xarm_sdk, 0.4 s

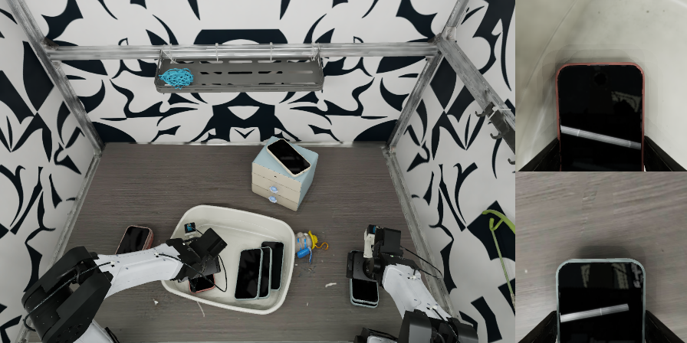R 239 -355 32, 37 -5 -93, -17 -99 -1, 74. L 256 126 20, 37 8 -93, 24 -97 1, 73. Camera -95 -42 910, 62 -1 -78, -1 -100 0
right.set_servo_cartesian([239.0, -354.9, 31.7, -179.3, -22.0, -10.0])
right.set_gripper_position(696)
left.set_servo_cartesian([256.1, 125.9, 20.1, 179.3, -21.9, 14.0])
left.set_gripper_position(688)

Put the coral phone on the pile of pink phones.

right.set_servo_cartesian([242.6, -356.6, 36.9, -179.5, -23.3, -9.9])
right.set_gripper_position(850)
left.set_servo_cartesian([255.9, 126.2, 19.9, 179.4, -21.9, 14.0])
left.set_gripper_position(308)
